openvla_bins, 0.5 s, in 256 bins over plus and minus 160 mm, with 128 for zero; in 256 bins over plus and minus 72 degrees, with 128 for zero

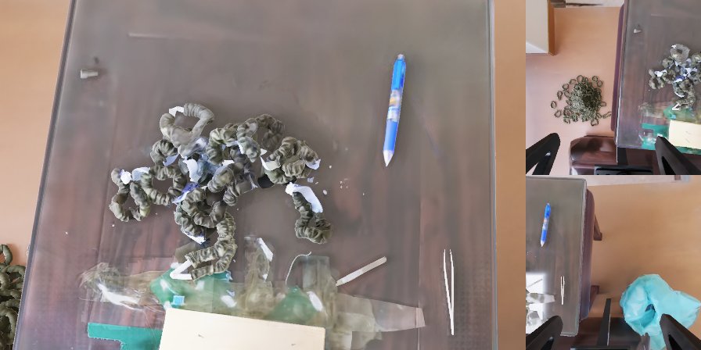R 389 25 547, 4 -19 98, 100 2 -4, 92. L -323 20 576, 6 -18 98, 100 1 -6, 92. Camera 840, -4 -28 -96

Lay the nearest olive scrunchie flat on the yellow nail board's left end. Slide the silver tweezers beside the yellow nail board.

97 144 166 117 127 128 242 170 140 164 118 130 155 241
